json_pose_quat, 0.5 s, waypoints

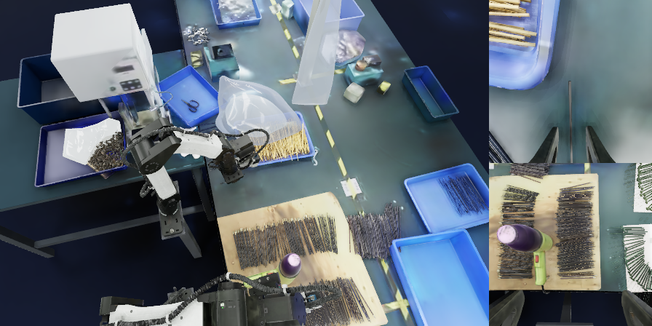R 269 -225 303, 47 0 -88, -1 -100 0, 93. L 250 265 16, 13 2 -99, 19 -98 0, 27. Camera 173 -254 1087, 11 47 -88, 97 -23 0
{"right": {"position": [0.269, -0.225, 0.303], "rotation": [0.000, -0.970, 0.004, -0.245], "gripper": 0.093}, "left": {"position": [0.250, 0.265, 0.016], "rotation": [0.006, -0.994, -0.094, -0.064], "gripper": 0.027}}

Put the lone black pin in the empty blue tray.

{"right": {"gripper": 0.094}, "left": {"position": [0.247, 0.266, 0.010], "rotation": [0.002, -0.994, -0.098, -0.051], "gripper": 0.022}}
